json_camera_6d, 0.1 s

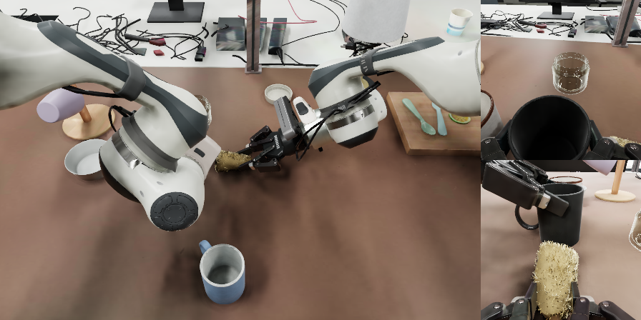R 6 0 870, -88 38 29, -11 -75 65, 40. L -134 -36 823, -12 -33 94, 99 -11 8, 81. Camera 676, -1 -65 -76
{"right": {"position": [0.006, 0.000, 0.870], "rotation": [-0.460, -0.541, -0.704, -0.110, -0.752, 0.650], "gripper": 0.040}, "left": {"position": [-0.134, -0.036, 0.823], "rotation": [-0.075, -0.938, -0.340, 0.990, -0.110, 0.083], "gripper": 0.081}}

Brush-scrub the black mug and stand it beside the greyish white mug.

{"right": {"position": [0.004, 0.000, 0.870], "rotation": [-0.456, -0.543, -0.706, -0.108, -0.753, 0.649], "gripper": 0.001}, "left": {"position": [-0.135, -0.034, 0.825], "rotation": [-0.072, -0.939, -0.336, 0.991, -0.106, 0.084], "gripper": 0.041}}
